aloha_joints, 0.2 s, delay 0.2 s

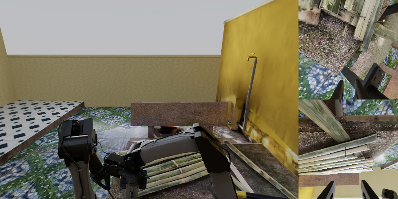R joints 80 110 87 -58 35 -103, 158 111 107, 58 2 -82, -1 100 2, 43. L joints 17 89 52 -75 25 67, 173 244 65, -21 -50 -84, -64 -58 50, 20. Camera -400 26 655, 96 4 -29, 4 -100 0
[0.292, 1.556, 0.912, -1.310, 0.440, 1.165, 0.22, 1.400, 1.921, 1.524, -1.014, 0.613, -1.797, 0.47]

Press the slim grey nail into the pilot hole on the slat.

[0.292, 1.556, 0.912, -1.310, 0.440, 1.165, 0.22, 1.399, 1.895, 1.523, -0.996, 0.656, -1.803, 0.48]
